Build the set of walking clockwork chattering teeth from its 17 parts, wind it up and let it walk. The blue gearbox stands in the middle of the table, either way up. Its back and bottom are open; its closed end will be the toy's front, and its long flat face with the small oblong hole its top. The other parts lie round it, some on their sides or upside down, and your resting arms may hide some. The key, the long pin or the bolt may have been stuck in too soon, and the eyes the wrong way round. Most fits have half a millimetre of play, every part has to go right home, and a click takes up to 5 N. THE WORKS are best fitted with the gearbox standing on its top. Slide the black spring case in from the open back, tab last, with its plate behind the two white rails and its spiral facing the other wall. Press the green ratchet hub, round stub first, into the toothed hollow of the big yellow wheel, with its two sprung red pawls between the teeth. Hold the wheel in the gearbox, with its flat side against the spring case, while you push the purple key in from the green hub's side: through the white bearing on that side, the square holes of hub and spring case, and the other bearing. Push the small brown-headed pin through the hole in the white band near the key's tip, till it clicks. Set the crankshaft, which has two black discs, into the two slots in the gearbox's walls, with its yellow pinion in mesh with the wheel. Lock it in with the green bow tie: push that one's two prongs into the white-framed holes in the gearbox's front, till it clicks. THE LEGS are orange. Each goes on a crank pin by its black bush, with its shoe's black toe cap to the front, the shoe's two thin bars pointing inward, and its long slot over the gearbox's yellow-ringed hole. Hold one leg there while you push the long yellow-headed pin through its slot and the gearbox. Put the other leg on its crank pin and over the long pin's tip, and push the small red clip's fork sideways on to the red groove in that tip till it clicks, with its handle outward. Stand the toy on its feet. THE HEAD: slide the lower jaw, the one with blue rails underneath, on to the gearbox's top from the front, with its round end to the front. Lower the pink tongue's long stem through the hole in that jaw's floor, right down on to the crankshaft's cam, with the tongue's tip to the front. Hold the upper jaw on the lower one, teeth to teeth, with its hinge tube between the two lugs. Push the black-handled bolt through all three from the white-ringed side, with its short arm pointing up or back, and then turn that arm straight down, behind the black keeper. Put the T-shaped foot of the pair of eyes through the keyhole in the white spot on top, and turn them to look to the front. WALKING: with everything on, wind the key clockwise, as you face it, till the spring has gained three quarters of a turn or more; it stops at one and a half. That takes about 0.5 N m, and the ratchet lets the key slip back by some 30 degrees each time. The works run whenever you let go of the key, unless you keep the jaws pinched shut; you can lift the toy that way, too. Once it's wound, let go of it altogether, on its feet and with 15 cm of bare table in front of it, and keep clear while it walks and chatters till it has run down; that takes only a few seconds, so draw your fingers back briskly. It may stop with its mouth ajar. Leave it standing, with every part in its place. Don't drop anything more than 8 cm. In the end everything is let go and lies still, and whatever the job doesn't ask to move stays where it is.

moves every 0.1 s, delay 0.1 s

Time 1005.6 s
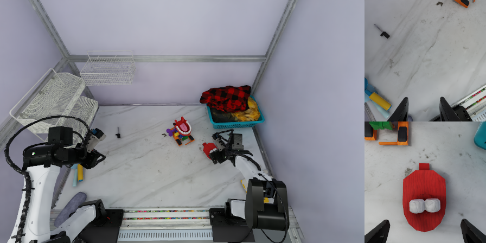C552 R549708355473582551586496551091 L412665328525586544586500450039

hold
hold
hold
hold
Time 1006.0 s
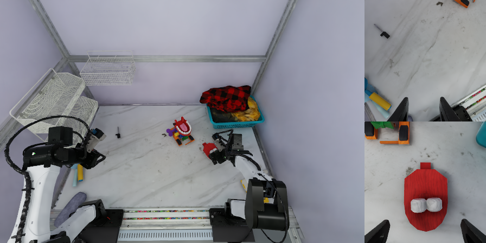C552 R549709354473582550586497552091 L412665328525586544586500450039

R498507505499500501500
R496515510498500502500
R493521514
R493520518
R495510518503500501500
R497507517504501501500
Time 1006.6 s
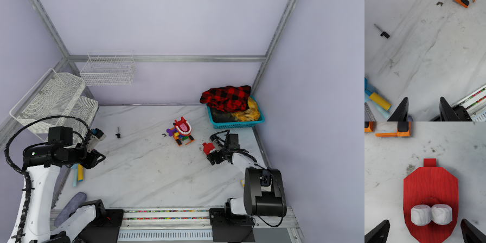C552 R547716356471584545585502553091 L412665328525586544586500450039

R498507516504501500500
R497508515504501500500
R497508513503501500500
R498507512503501500500
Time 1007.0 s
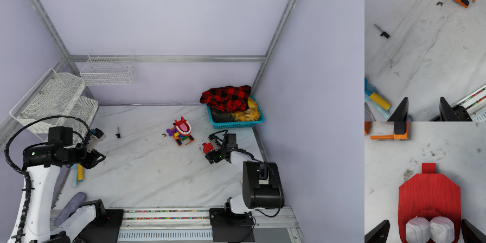C552 R545718359470583546585502553091 L412665328525586544586500450039

R499507512503501500500
R499507511
R499506511
R500504509
